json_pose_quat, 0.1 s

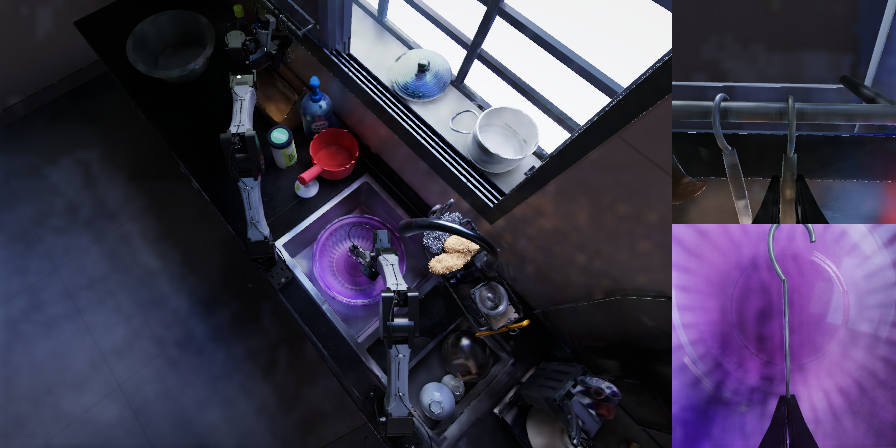R 281 80 -134, -8 12 -99, 98 20 -6, 3. L 474 757 324, 100 1 -1, 2 -100 2, 12. Camera 18 -33 1101, 21 26 -94, 77 -64 0
{"right": {"position": [0.281, 0.080, -0.134], "rotation": [0.070, -0.631, -0.773, -0.021], "gripper": 0.003}, "left": {"position": [0.474, 0.757, 0.324], "rotation": [0.003, 0.712, 0.013, 0.702], "gripper": 0.012}}

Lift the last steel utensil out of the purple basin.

{"right": {"position": [0.286, 0.089, -0.097], "rotation": [0.066, -0.630, -0.772, -0.045], "gripper": 0.000}, "left": {"position": [0.473, 0.757, 0.323], "rotation": [0.004, 0.713, 0.015, 0.701], "gripper": 0.027}}
